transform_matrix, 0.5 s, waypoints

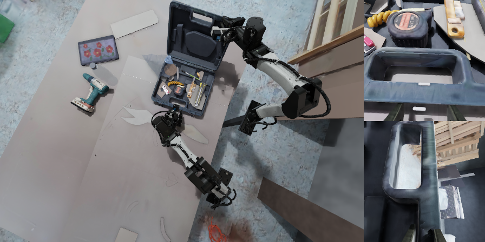R 400 -500 287, 83 -51 -24, 5 -36 93, 18. L 428 -61 39, 13 -81 -58, -99 -16 1, 45. Camera 337 56 938, 4 -8 -100, -90 -45 0
right matrix: 0.560 0.050 0.827 0.400 0.782 -0.364 -0.507 -0.500 0.275 0.930 -0.242 0.287; gripper: 0.018
left matrix: 0.106 -0.986 0.127 0.428 -0.567 -0.165 -0.807 -0.061 0.817 0.014 -0.577 0.039; gripper: 0.045

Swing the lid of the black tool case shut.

right matrix: 0.517 0.030 0.856 0.399 0.833 -0.247 -0.494 -0.477 0.196 0.969 -0.152 0.306; gripper: 0.000
left matrix: 0.096 -0.987 0.127 0.429 -0.562 -0.159 -0.812 -0.063 0.821 0.006 -0.570 0.041; gripper: 0.044
